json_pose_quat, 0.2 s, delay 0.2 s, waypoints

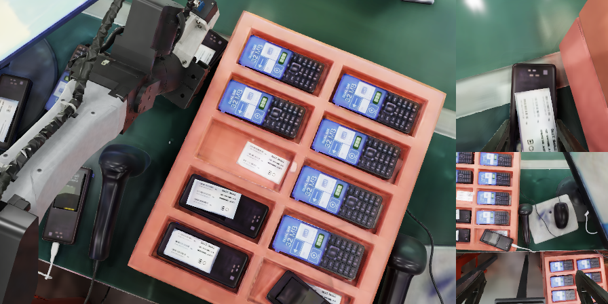R 277 -248 322, 48 -2 -88, -2 -100 1, 93. L 576 144 18, 52 -15 -84, -28 -96 0, 46. Camera 282 -24 815, 23 8 -97, 34 -94 0
{"right": {"position": [0.277, -0.248, 0.322], "rotation": [0.008, 0.969, -0.007, 0.246], "gripper": 0.093}, "left": {"position": [0.576, 0.144, 0.018], "rotation": [0.042, 0.949, -0.133, 0.282], "gripper": 0.046}}

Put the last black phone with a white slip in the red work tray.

{"left": {"position": [0.576, 0.144, 0.048], "rotation": [0.041, 0.949, -0.128, 0.285], "gripper": 0.036}}
